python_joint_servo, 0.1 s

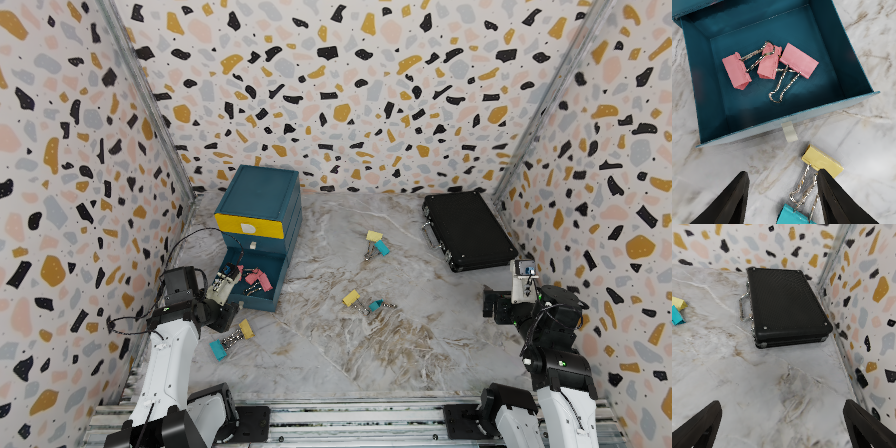R joints -13 27 32 -32 -4 -12, 233 -346 210, 88 -14 -46, -7 -98 16, 89. L joints 17 56 34 -39 18 39, 244 327 103, 55 -16 -82, -41 -90 -10, 50. Camera -147 76 874, 66 -3 -75, -1 -100 3
right.servo_j([-0.225, 0.479, 0.558, -0.567, -0.069, -0.205])
right.gripper.move(0.089)
left.servo_j([0.304, 0.974, 0.595, -0.672, 0.313, 0.688])
left.gripper.move(0.050)

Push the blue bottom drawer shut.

left.servo_j([0.254, 0.943, 0.487, -0.525, 0.245, 0.454])
